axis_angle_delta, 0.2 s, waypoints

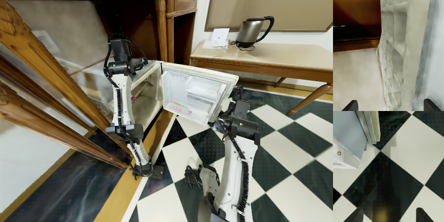R 208 -253 269, 52 -28 -80, -40 -91 5, 56. L 455 313 504, 85 45 -27, -23 -13 -96, 70. Camera -91 -4 722, 65 12 -75, 12 -99 -6

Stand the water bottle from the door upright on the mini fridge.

right position: 2.3 -0.4 1.4; rotation: -0.42 -0.90 -0.10 11.9; gripper: 5.5
left position: -3.1 -3.3 0.1; rotation: -0.14 0.38 -0.91 4.8; gripper: 7.0
